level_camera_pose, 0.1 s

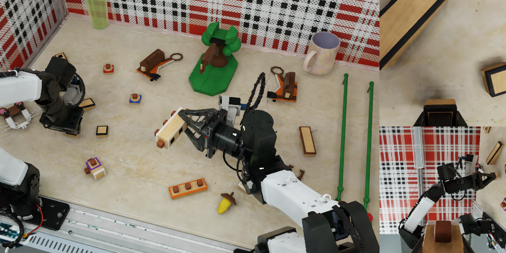R -9 714 614, -85 0 52, -1 100 -1, 31. L -320 916 749, 10 97 24, 96 -3 -26, 30. Camera 952, 0 77 64, 100 0 0
R498678404415500552499600499031 L420729437510597524596497474030

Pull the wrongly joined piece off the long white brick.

R498678404415500552499600499000 L419733438507597523596500473000
